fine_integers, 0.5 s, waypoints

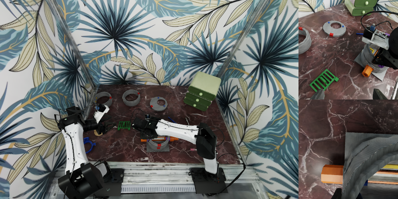R 221 58 96, 26 5 -96, 7 -100 -3, 13. L 239 266 254, 45 -74 -50, -78 -60 18, 59. Camera -99 68 890, 61 -2 -79, -1 -100 2
22100,5772,9624,-30738,-974,-4130,1312,23944,26561,25445,21264,-9108,10875,5944

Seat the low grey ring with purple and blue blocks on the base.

21860,5888,9188,-30735,-978,-4143,0,23948,26553,25466,21254,-9106,10885,6004
